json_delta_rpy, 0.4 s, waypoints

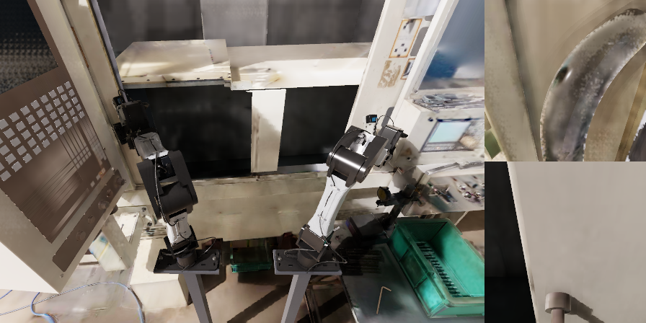R 430 -452 356, 97 10 -23, 10 -99 0, 45. L 338 444 459, 68 68 -26, 71 -71 0, 38. Camera -405 5 903, 78 1 -63, 1 -100 -1

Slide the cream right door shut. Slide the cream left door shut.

{"right": {"position": {"x": -0.3, "y": 0.2, "z": 2.3}, "rotation": {"roll": 0.2, "pitch": 0.0, "yaw": -0.2}, "grip": 0.00}, "left": {"position": {"x": -0.1, "y": -3.9, "z": 0.0}, "rotation": {"roll": -0.1, "pitch": -0.1, "yaw": -0.3}, "grip": 0.00}}
